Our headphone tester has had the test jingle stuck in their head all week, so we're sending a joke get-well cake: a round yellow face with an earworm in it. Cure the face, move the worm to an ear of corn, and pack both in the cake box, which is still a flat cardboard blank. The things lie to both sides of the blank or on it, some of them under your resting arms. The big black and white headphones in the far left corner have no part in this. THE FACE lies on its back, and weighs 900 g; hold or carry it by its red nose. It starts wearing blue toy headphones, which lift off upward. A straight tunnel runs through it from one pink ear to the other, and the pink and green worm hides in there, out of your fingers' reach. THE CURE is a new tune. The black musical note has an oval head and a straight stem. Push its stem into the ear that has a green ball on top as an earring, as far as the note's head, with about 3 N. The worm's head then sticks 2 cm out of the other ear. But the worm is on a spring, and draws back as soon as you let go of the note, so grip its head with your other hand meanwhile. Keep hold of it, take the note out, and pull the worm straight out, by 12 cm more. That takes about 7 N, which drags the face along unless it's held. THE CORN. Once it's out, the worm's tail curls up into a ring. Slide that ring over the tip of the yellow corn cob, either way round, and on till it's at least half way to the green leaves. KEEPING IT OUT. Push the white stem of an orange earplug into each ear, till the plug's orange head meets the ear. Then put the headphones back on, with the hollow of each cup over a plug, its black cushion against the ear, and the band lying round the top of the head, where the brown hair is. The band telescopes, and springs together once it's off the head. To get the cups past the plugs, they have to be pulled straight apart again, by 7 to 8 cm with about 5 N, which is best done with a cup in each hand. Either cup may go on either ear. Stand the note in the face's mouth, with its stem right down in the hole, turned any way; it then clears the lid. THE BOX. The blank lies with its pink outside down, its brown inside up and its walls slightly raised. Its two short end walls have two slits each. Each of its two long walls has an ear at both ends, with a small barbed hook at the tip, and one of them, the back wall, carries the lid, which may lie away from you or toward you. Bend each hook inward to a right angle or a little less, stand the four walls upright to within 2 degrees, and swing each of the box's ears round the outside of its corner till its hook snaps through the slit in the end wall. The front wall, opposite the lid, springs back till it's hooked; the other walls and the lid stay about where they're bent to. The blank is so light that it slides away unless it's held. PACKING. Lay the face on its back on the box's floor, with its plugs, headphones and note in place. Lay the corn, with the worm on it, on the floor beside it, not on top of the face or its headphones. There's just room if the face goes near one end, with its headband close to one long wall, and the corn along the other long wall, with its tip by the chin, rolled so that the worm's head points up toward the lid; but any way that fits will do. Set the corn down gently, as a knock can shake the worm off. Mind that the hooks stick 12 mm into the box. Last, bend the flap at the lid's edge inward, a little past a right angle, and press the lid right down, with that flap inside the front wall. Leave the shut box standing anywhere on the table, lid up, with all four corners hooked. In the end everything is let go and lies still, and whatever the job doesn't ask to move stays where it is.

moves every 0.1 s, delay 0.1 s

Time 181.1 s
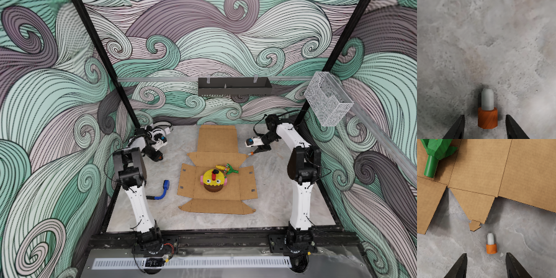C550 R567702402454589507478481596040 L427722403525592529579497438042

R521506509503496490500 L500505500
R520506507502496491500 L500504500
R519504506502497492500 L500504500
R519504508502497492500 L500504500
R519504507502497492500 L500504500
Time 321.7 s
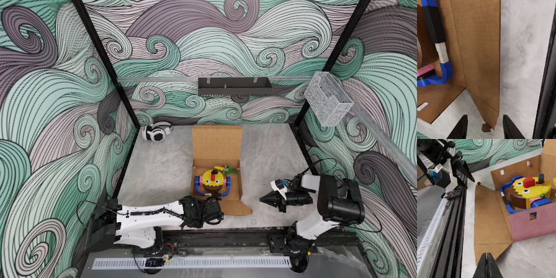C550 R560695325403523503510530595000 L490704315501591541496541409036

L500502507515496498500
L499502507515496498500
L499502508515496498500
L499502507515497499500
L499500509514497499500
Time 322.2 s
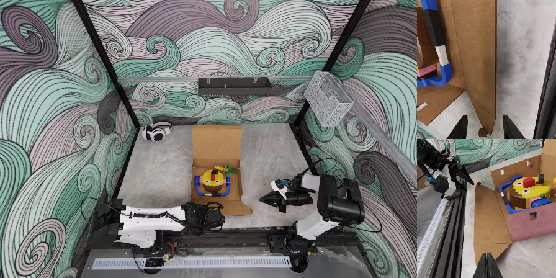C550 R560695325403523503510530595000 L491706313502588547497547412036

L498498511512496498500
L497496512511496498500
L496495511510497498500
L496495511510497499500
L495496510510498499500
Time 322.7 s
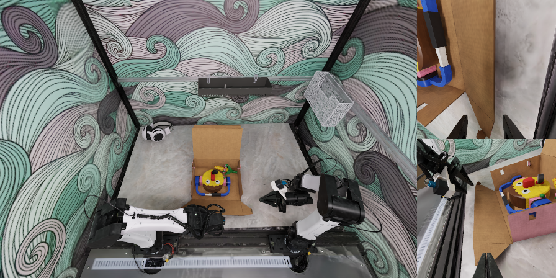C550 R560695325403523503510530595000 L492707313502587549498550413036

L496496510510498499500
L495496510510498499500
L496495510510498499500
L496495510510498499500
L496495510510498499500
L496495510510498499500
L496495510510498499500
L497495509509498499500
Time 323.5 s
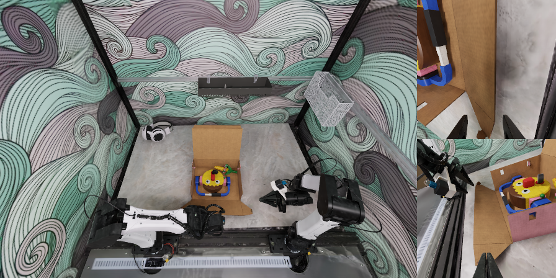C550 R560695325403523503510530595000 L491707314502586551498551414036

L498494509507498499500
L500494507505499498500
L500495506504499499500
L499495505504499499500
L499495505504499499500
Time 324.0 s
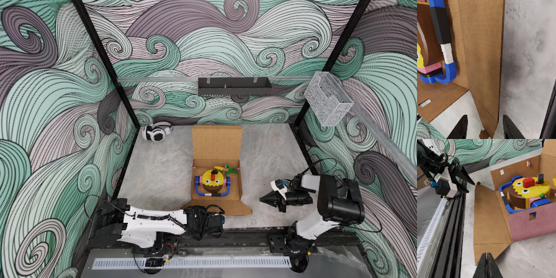C550 R560695325403523503510530595000 L491707315501584554499554416036

L499495505503499499500
L499496504503500499500
L499496504503500499500
L499496504503500500500
L499496504503500500500
L499496504503500500500
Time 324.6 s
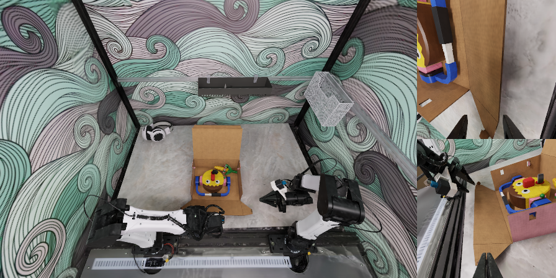C550 R560695325403523503510530595000 L491707315502584555500555416036

L499496504503500500500
L499496504503500500500
L499496504503500500500
L499496504
L499497503
L499498502
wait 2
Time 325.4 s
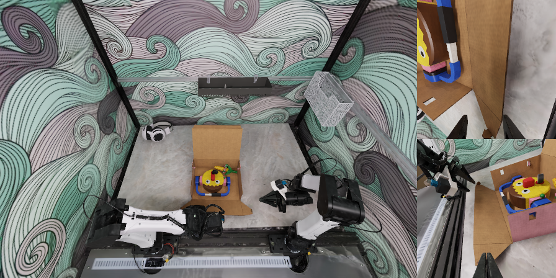C550 R560695325403523503510530595000 L491706316502582556500557417036

R500500500500500500500 L503508501
L507517500
L509522502500499501500
L509525504
L508521508
L506519510
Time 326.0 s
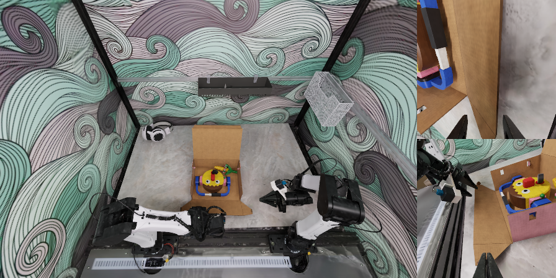C550 R560695325403523503510530595000 L492712316500582557499557418036

L505509512500500498494
L505501512500500499494
L505493511500501499488
L505487510500501500492
L506482513500501499486
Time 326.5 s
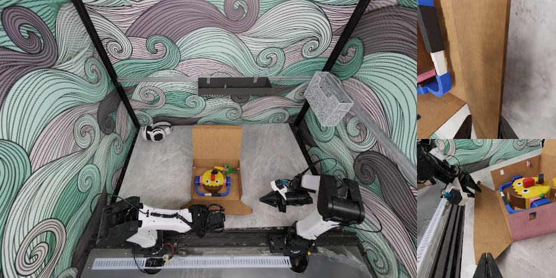C550 R560695325403523503510530595000 L492715320500582557499557418025

L506478515499501498490
L506479515496501498489
L505482514493501499494
L505487511488502500500
L506490509484502500500
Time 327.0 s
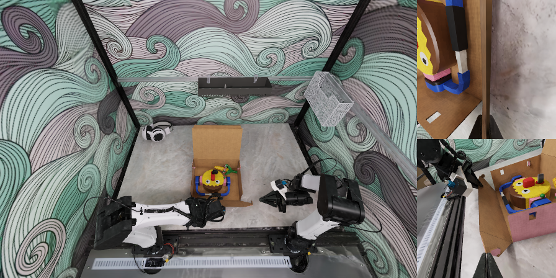C550 R560695325403523503510530595000 L492709325500584554501554416006

L506493507481503500495
L506495506479503500495
L506496506479503500500
L506496508479502499500
L507497508479501499500
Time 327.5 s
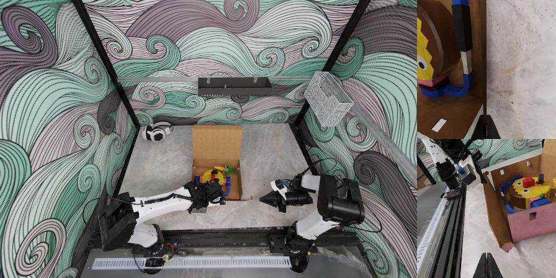C550 R560695325403523503510530595000 L492706329499594535501535406002

L506497508479501499499
L506498507480501498499
L506498506481501498499
L506499504484501498499
L506499504484501498499
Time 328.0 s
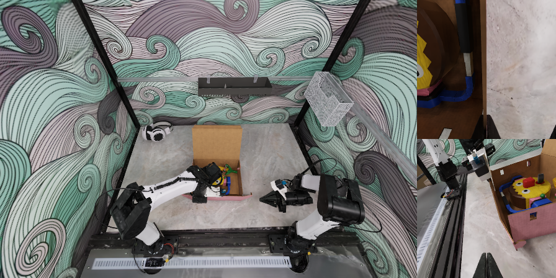C550 R560695325403523503510530595000 L493705333499599512501512401002

L506499504484500498499
L506499504485500498499
L506499502489500498499
L506499499492500498499
L505500498494500498499
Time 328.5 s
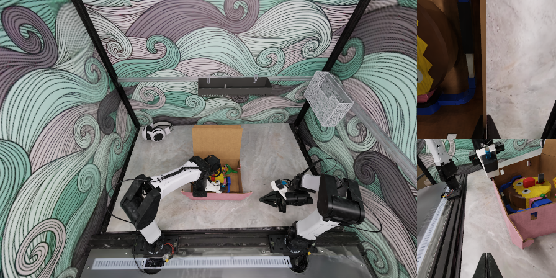C550 R560695325403523503510530595000 L493705335498600499501499400003

L506500499495500497499
L506500500495500497499
L507500500495500497499
L507500499495500497499
L506500499495500497499
L506501499496500497499
L507500499496500497499
L506500499496500497499
L506500499495500497499
L506500499495500497499
L506500499495500497499
L506500499496500497499
L507500499496500497499
L506501499496500497499
L506501499496500497499
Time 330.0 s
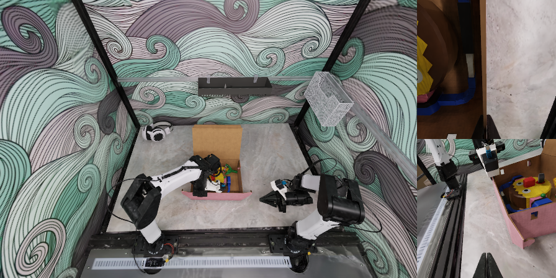C550 R560695325403523503510530595000 L493705335498600499501499400002

L506501499496500497499
R494507503506499500500 L506501498496500497499
R488514507512498499500 L506501498497500497499
R484520511517498499500 L505502497498500497499
R482521515520498499500 L505502496498500497499
R484519520522499500500 L505502496
R485516524522499501500 L505502495499500497499
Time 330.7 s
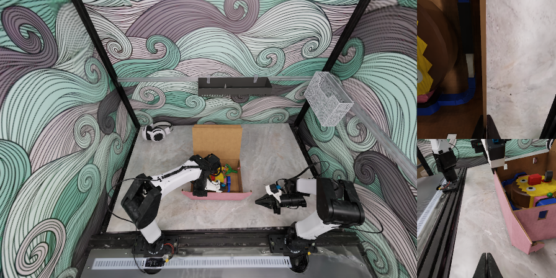C550 R555702325403525502507519598000 L493705335498600498501498400002

R490509528518500501500 L505502495
R494502531515500502500 L505502495500500497499
R498496532511501502500 L505502495
R498494529507500502500 L505502495
R497491528507500502500 L505502495501499497499
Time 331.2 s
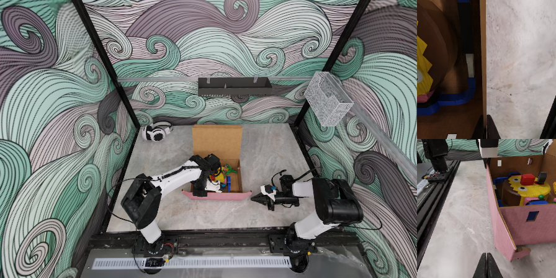C550 R553707331403526505507506600000 L493705335498600498501498400002

R496491526506499502500 L505502495501499497499
R494492523505499502500 L505501495501499497499
R493492523504499502500 L506500496
R491492522505499502500 L506500496
R489491522505499502500 L507500496
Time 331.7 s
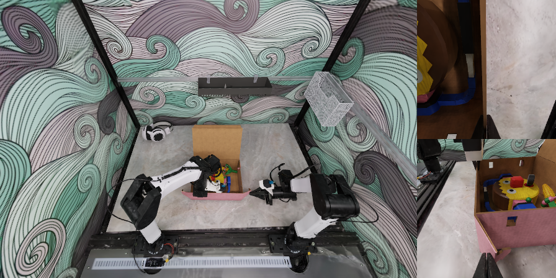C550 R552707338404526506508506600000 L493705335498600499501499400002

R487491521506499502500 L507500496
R486491520506499502500 L508500496
R485492517506500502500 L508500496
R485493513506500502500 L509500496
R486494510505500501500 L509500496
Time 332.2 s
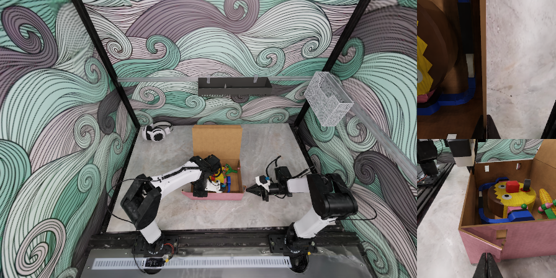C550 R548707341403524505507507600000 L493705335498600499501499400002

R487492511506500501500 L510500496
R490492510506500500500 L510500496
R490492509507500500500 L510500496
R489492508507500500500 L511500496
R486492507508499500500 L511500497
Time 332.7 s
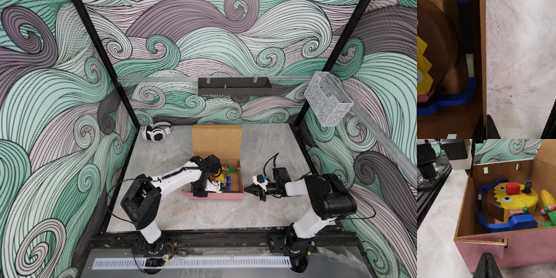C550 R545707342403524505508509599000 L493705335498600500501500400002

R485492507509499500500 L511500497
R487491507509499500500 L511499498499500497499
R488491507509498500500 L511499497499500497499
R489491506509498500500 L512499497499500496499
R490491506509498500500 L513499498499501496499
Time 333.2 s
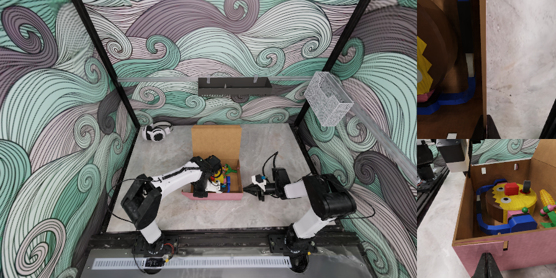C550 R544707342403524507509510599000 L493705335496600500502500400002

R490491506510498500500 L513499498499501496499
R490491506510497500500 L513499498499501496499
R490491506510497500500 L513499498499501496499
R490491506510497500500 L513499498499501496499
R490491506510497500500 L513499498499501496499
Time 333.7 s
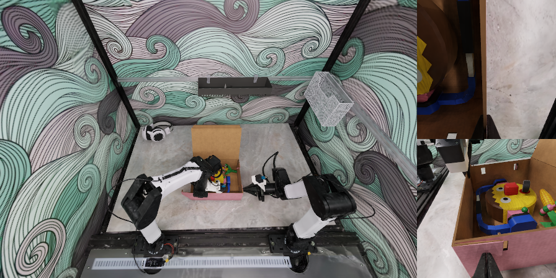C550 R544707342403524507510510599000 L493705335496600500502500400002

R490491506510497500500 L512499498499501495499
R490491506510497500500 L512499498499501495499
R490491506510497500500 L513499498499501495499
R490491506510497500500 L513499498499501495499
R490491506510497500500 L512499498499501495499
R490491506510497500500 L512499498499501495499
R490491506510497500500 L512499498499501495499
R490491506510497500500 L512499498499501495499
R490491506510497500500 L513499498499501495499
R490491506510497500500 L513499498499501495499
R490491506510497500500 L512499498499501495499
R490491506510497500500 L512499498499501495499
R492491506510497500500 L508499498499501495499
R495491506510497500500 L505499498499501495499
R497491505510497500500 L504499498499501495525
R499491505509497500500 L503499498499501495525
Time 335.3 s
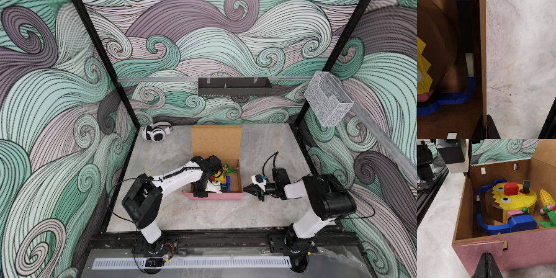C550 R544707342403524507510510599000 L493705335496600499502499400006

R499491505509498500500 L500499499500501496517
R499490506508498501500 L492499500
R498489507508498501500 L488499500
R498489507509498501500 L486499500501500503500
R497488508509499501500 L485494499501500504500
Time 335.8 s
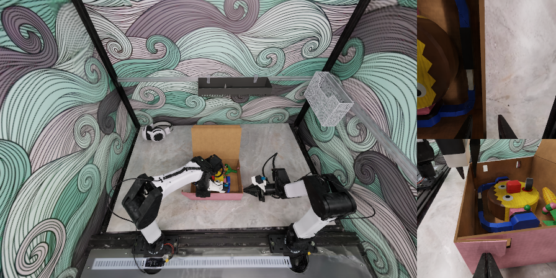C550 R545708342403525506508510599000 L498705334504600498501498400026

R498488508509499502500 L486489499501500504500
R498488508509499502500 L486479498501500504500
R498488508509499502500 L487469500501500504500
R497488508509499502500 L485462500502498500500
R497488508509499502500 L481461498502497497500
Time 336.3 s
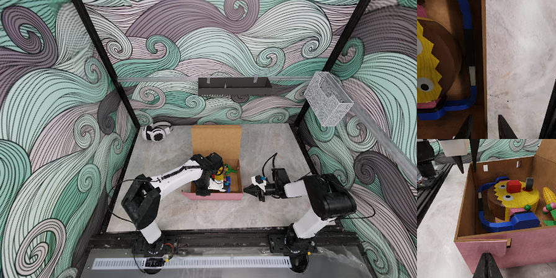C550 R545708341403525506508509599000 L498700335504600499501499400026

R497488508509499502500 L475467493503495491500
R498488508509499502500 L472473493503493487500
R498488508509499502500 L471480493504492483500
R498488508509499502500 L474487493504493481500
R498488508509499502500 L479493495504493480500
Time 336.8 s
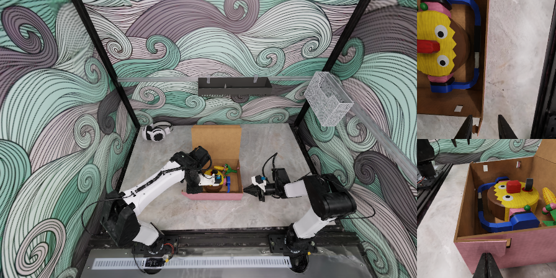C550 R545708342403525506508509599000 L492688333522598505509503400026

R498488508509499502500 L483494497505494479500
R498488507509499502500 L485497498505494478492
R498488507509499502500 L486499499506494478492
R498489507507499501500 L488502499507494478488
R498491505506499501500 L489504500507495478492
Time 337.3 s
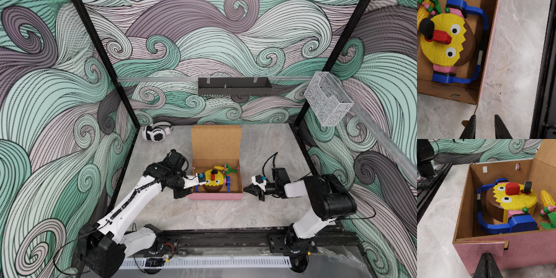C550 R544707342403525506508507599000 L484686331546588513523503403017

R498492505506499501500 L490505500507495478492
R498492505505499501500 L491505501507496478500
R498492505505499501500 L492506500508497479493
R498492505505499501500 L493506500508497480500
R498492505505499501500 L493507500508498481500
